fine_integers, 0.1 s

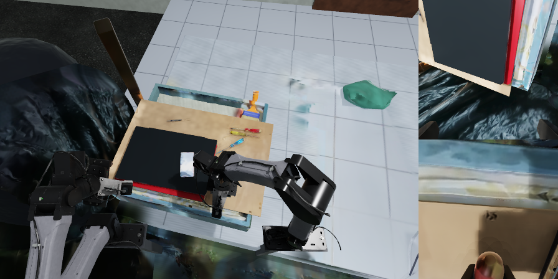R 159 -61 27, -1 0 -100, 18 98 0, 24. L 150 306 181, 49 -7 -87, -86 12 -50, 92. Camera -100 -36 914, 47 2 -88, 2 -100 -2
15890,-6147,2688,-2822,-31238,46,2371,14992,30552,18055,-18055,20716,-5572,9166

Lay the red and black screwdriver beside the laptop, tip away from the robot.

15746,-6033,2295,-2741,-31263,185,3666,14963,30528,18025,-18057,20717,-5571,9167
